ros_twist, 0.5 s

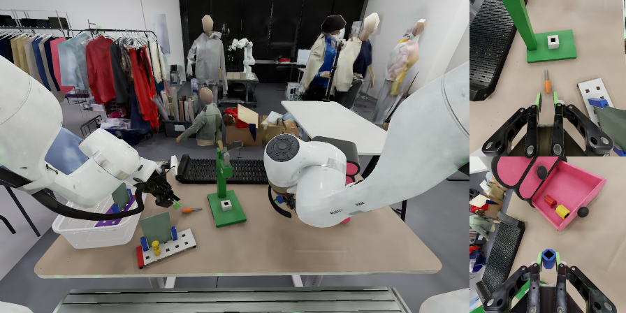R 446 -187 103, 50 -25 -83, -84 -37 -39, 30. L 462 197 60, 16 -56 -82, -96 -28 1, 32. Camera -118 11 589, 86 -3 -50, -2 -100 2

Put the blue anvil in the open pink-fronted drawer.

right_twist: {linear: {x: 0.014, y: -0.142, z: -0.005}, angular: {x: 0.49, y: 0.22, z: -0.33}}
right_gripper: {position: 0.000}
left_twist: {linear: {x: 0.001, y: -0.001, z: 0.001}, angular: {x: 0.00, y: 0.00, z: 0.00}}
left_gripper: {position: 0.032}
